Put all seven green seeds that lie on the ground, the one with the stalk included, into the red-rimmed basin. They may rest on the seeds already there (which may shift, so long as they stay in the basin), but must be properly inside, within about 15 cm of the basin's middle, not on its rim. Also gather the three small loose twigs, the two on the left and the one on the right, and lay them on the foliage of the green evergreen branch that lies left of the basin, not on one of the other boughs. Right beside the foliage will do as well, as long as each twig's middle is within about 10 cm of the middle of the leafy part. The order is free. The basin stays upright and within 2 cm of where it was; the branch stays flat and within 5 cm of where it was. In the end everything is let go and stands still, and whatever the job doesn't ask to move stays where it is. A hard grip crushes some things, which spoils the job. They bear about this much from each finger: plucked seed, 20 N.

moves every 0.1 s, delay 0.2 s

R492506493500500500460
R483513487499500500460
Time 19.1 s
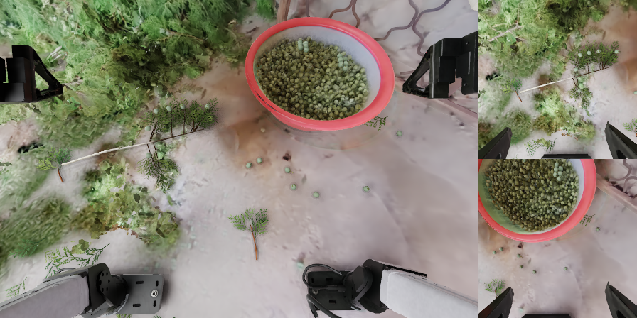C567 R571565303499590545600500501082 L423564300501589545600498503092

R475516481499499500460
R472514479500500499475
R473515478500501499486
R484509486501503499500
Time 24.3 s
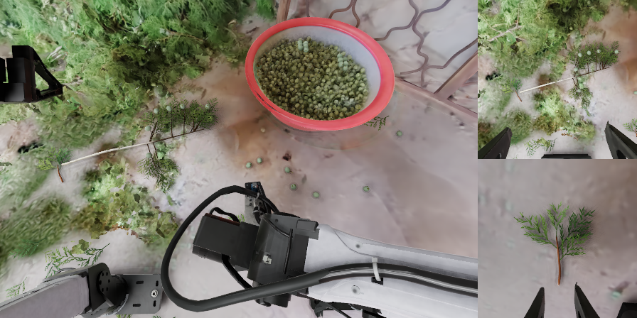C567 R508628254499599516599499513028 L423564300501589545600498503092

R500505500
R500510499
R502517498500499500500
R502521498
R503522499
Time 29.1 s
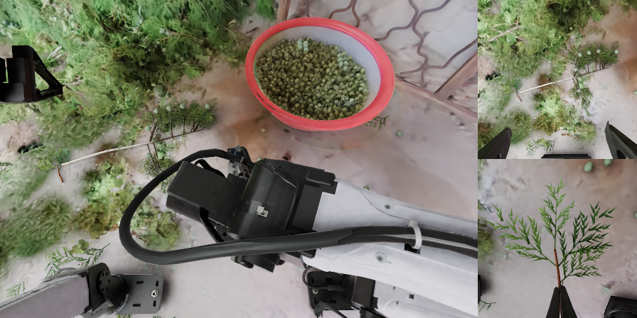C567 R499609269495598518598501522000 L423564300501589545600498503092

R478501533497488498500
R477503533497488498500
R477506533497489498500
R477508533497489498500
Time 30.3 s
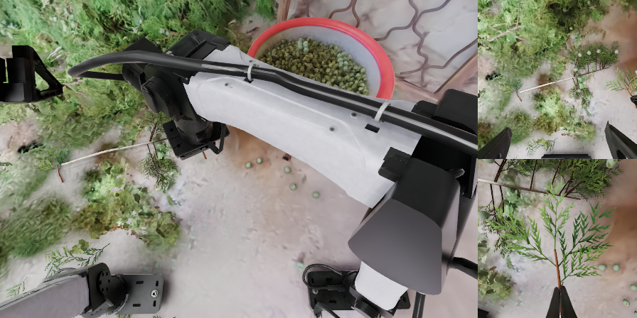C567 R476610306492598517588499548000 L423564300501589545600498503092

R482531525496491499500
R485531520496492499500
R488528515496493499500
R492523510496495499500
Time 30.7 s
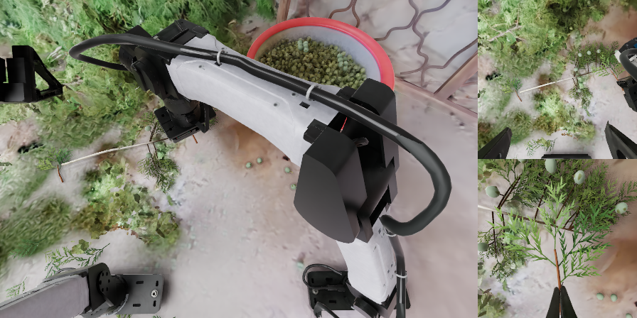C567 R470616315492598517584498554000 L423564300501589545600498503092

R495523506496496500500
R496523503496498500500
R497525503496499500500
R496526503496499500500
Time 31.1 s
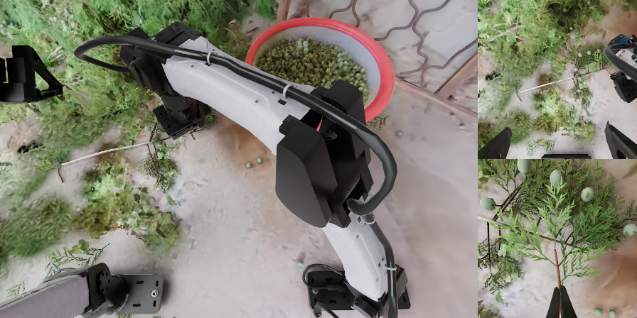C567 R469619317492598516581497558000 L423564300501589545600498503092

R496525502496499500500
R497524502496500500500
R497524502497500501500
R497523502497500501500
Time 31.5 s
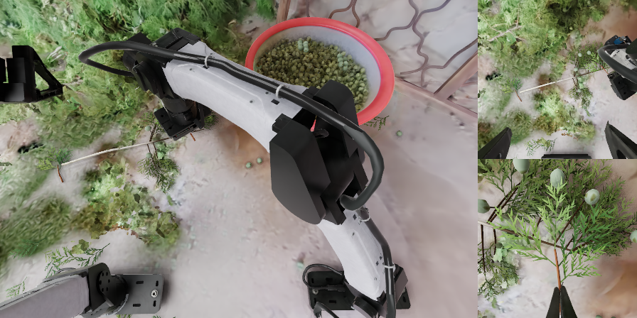C567 R468622318492599515581497559000 L423564300501589545600498503092

R500522499496500499528
R502523496494500498528
R502523497495500498515
R502521497495500499500
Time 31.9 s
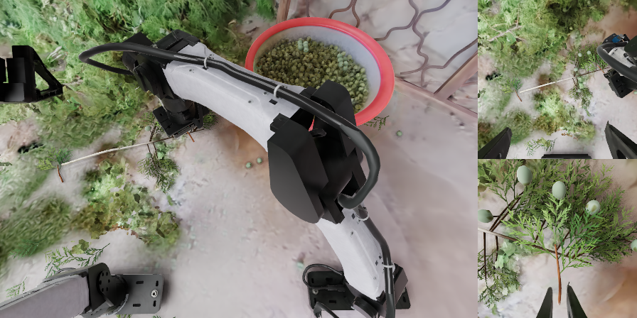C567 R467622320490598517581498559027 L423564300501589545600498503092

R502519497495500499500
R502519497495500499500
R502517497496500499500
R501513497497500499500
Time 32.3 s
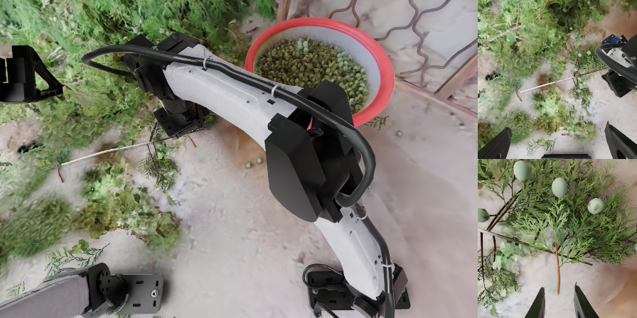C567 R467625320491598515581499559027 L423564300501589545600498503092

R501507497
R501504498
R501503499
hold
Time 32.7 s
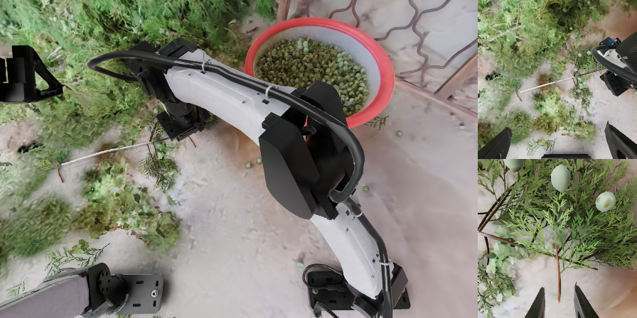C567 R467627319491599513581500559027 L423564300501589545600498503092

hold
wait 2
R505490498500498500500
R510479496500495500500
R521471492500490500500
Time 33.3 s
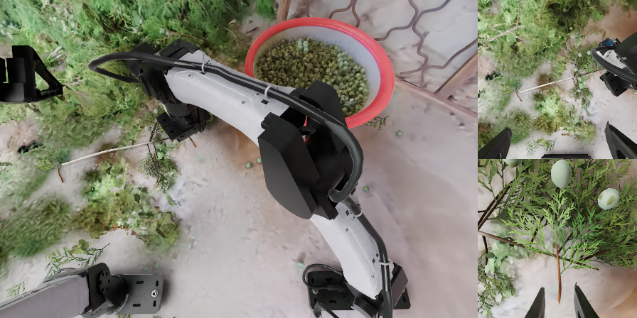C567 R467628319492599512580500559027 L423564300501589545600498503092

R529463488501486502500
R531454487503483504500
R531454488505482506500
R532462487505481506500
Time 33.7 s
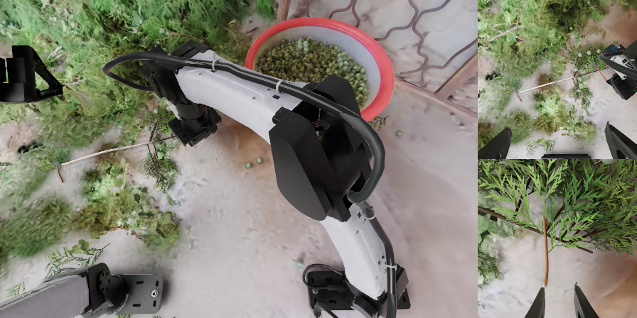C567 R477626314495600506574500567027 L423564300501589545600498503092

R534471485503480504500
R535480484503480503500
R534486484503479504500
R533488484503480504500
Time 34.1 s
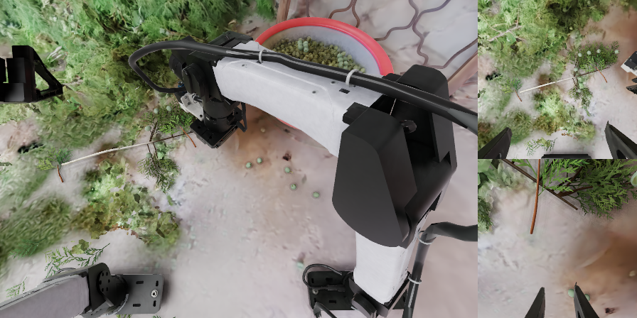C567 R490621310491599506561501579027 L423564300501589545600498503092

R528496486503480504500
R522502489503481504500
R517505490503483504500
R514503492503485504500
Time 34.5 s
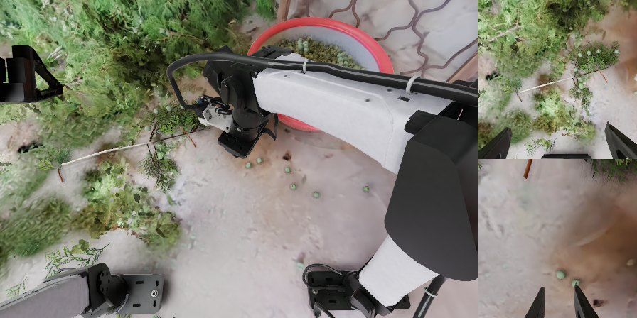C567 R501624305489599504547502588027 L423564300501589545600498503092

R508495495503489504500
R502493498503492504500
R498494500504494504500
R498496500504495504500
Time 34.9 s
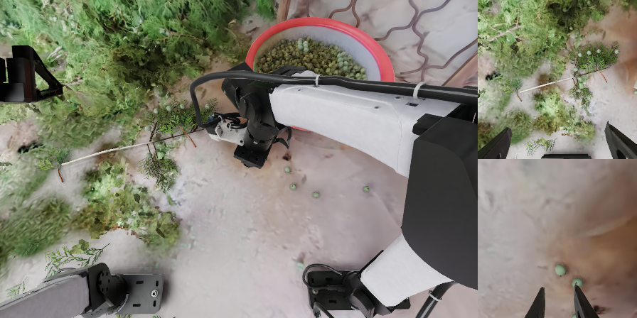C567 R506630303488599501536503593027 L423564300501589545600498503092

R499496500503496503500
R499495500503497503500
R499495501502498503500
R499496500502498503500
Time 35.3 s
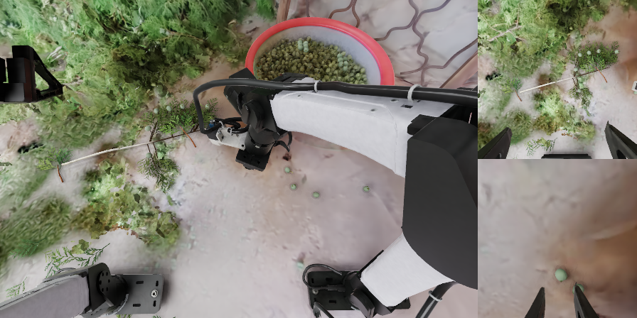C567 R506632302488599502532502595027 L423564300501589545600498503092

R498495501502498503500
R498494500502498503500
R498492501502499503500
R498492501
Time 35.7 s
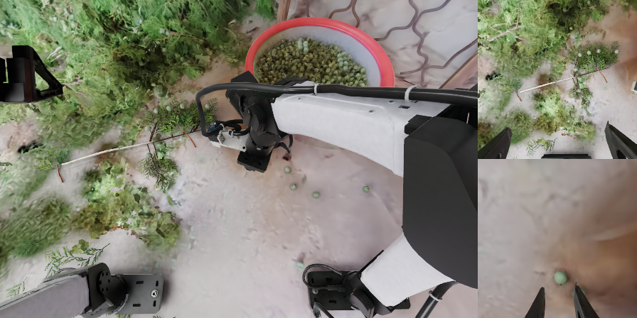C567 R506634302487599502531502595027 L423564300501589545600498503092

R497491501
R497491501
R497491501
R498491501
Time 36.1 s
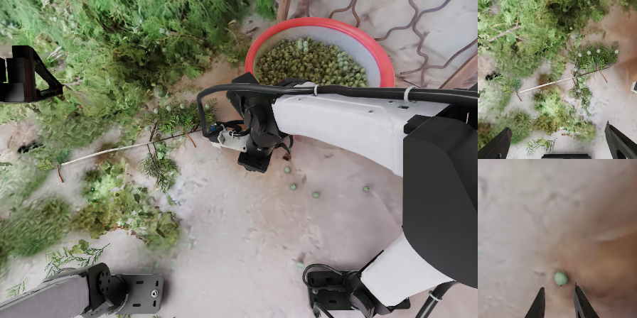C567 R506634302486599502531502595027 L423564300501589545600498503092

R498493501
R499497501
hold
hold
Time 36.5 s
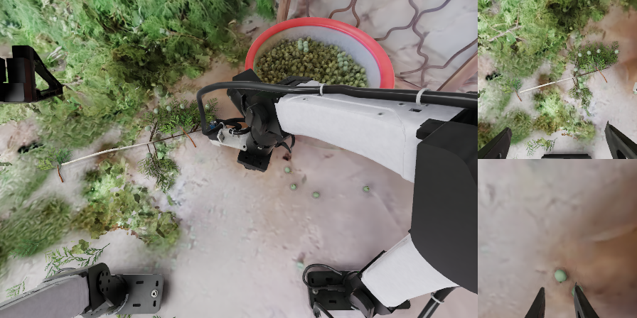C567 R506632302484599504530501595027 L423564300501589545600498503092

hold
R500506500
R500513500
R501517499
R503520497
R503518497497500498500
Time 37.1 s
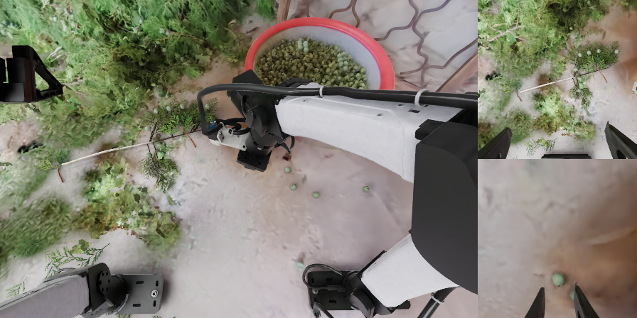C567 R505633303483598506530499595027 L423564300501589545600498503092

R503517496496500497500
R503515497496500497500
R503513497497500498500
R502512498497500498500
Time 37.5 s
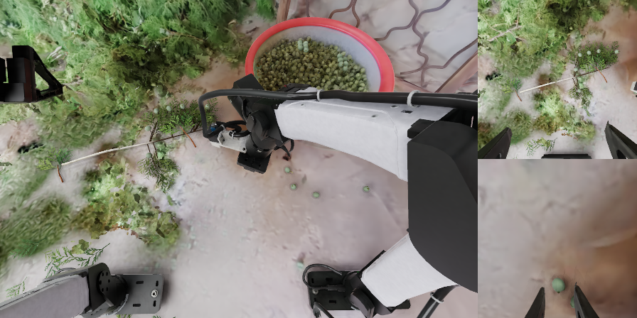C567 R505635303483598506530499595027 L423564300501589545600498503092

R502511497497500498500
R502511497497500498495
R503511497497500498495
R502509498498500498495
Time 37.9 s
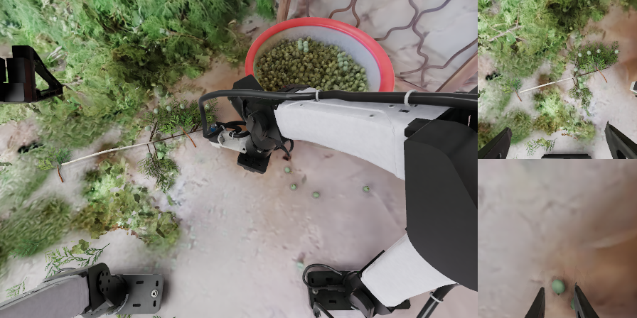C567 R505636303483598506530500595025 L423564300501589545600498503092

R501505499499500499495
R501502499500500499495
R500501500500500500495
R501501500500500500495
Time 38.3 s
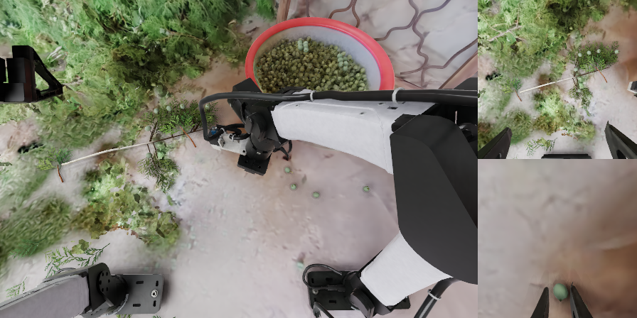C567 R506638302484599504530501595017 L423564300501589545600498503092

R500501500500500500495
hold
hold
hold
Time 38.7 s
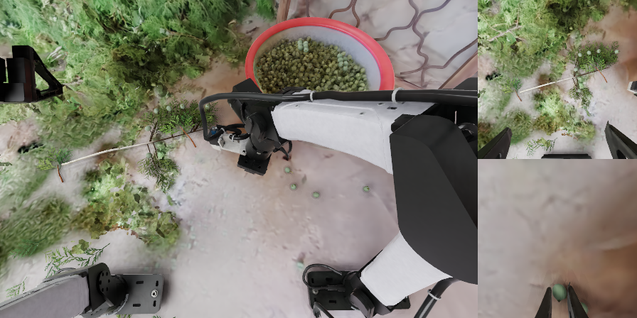C567 R506638302484599504530501595014 L423564300501589545600498503092

R501492500
R500484500
R500465500
R498446503
R491448513506500504500
R488458518509500506500
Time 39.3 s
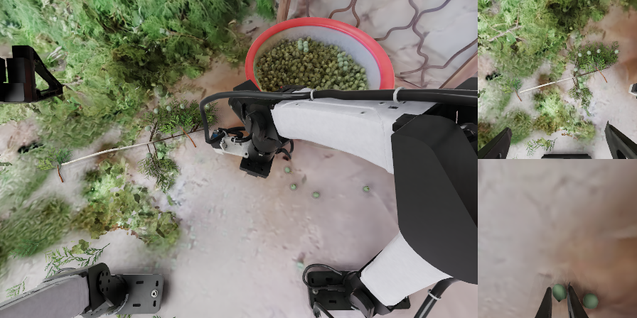C567 R509635298490599496530507595014 L423564300501589545600498503092

R492474512507500504500
R495481507505500503500
R495482507505500503500
R496482507504500503500
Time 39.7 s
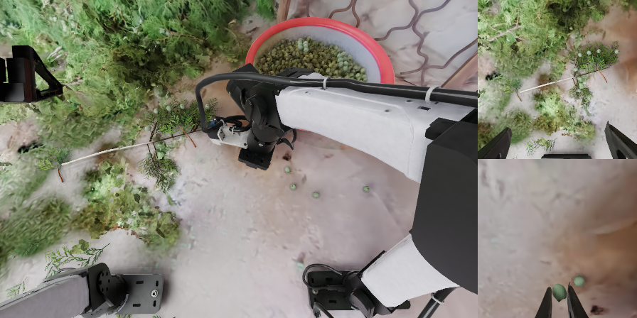C567 R507629301487599500530504595014 L423564300501589545600498503092

R495483507504500503500
R496487506504500502500
R498493503
hold
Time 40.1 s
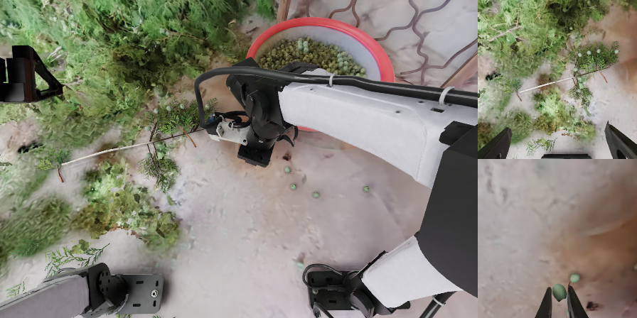C567 R506624303484599504530501595014 L423564300501589545600498503092

hold
hold
R501488501500502500500
R501474502500504501500
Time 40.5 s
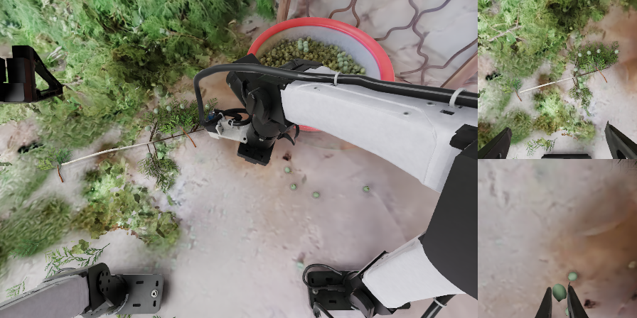C567 R506624302484599504530501595014 L423564300501589545600498503092

R505455513503509503500
R510442522505514505500
R520444536505518506500
R526453544504519506500
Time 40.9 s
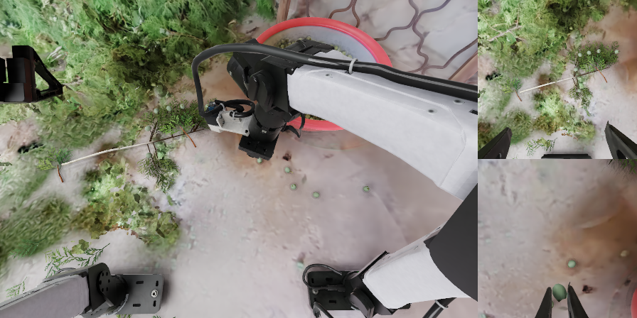C567 R508612304484599505535501594014 L423564300501589545600498503092

R527473543502517505500
R523491539500513504500
R521506534497511503500
R514512524496508502500
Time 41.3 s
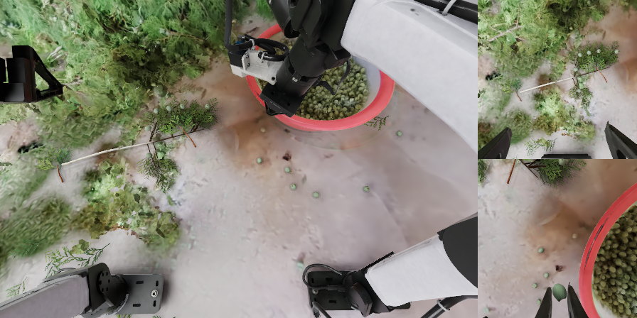C567 R517595319480596518552495585014 L423564300501589545600498503092

R515513525497508503500
R516515528497508504500
R520518535497510504500
R515518528497507503500
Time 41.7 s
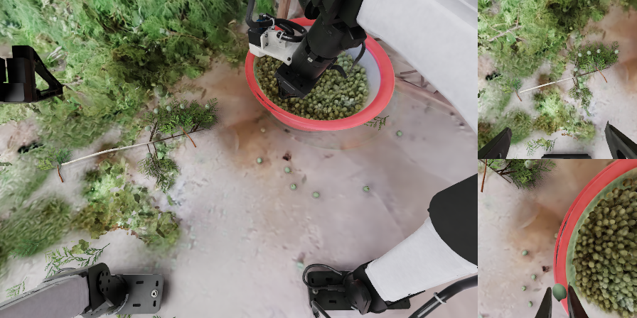C567 R524595328480596519560497580014 L423564300501589545600498503092

R512524527498507504500
R511526526499507504500
R513529526499508504500
R512529522497508504500
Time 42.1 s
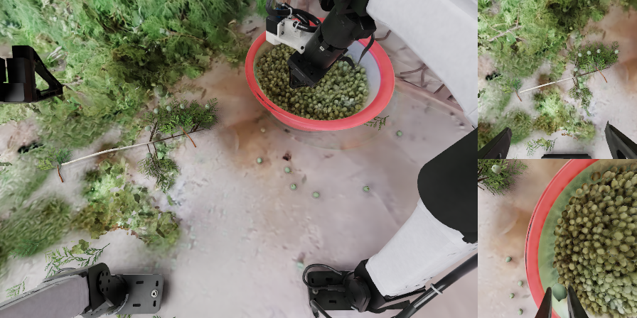C567 R530599337479595523567497574014 L423564300501589545600498503092

R507526515497506503500
R503527510496505503500
R501526507497503503500
R501529504495503502500
